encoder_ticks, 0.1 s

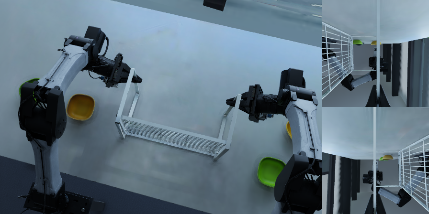R joints 2 125 101 -61 -61 94, 426 -146 133, 0 88 -48, -100 0 -1, 4. L joints 0 129 102 -65 70 -87, 428 155 135, -1 -94 -35, 100 -1 1, 4. Camera 59 -15 1057, 31 8 -95, 25 -97 0
2074,3475,3193,1355,1354,3119,4,2053,3517,3208,1306,2840,1055,4

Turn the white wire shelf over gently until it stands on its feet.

2075,3470,3185,1369,1357,3132,33,2054,3514,3210,1309,2845,1040,33
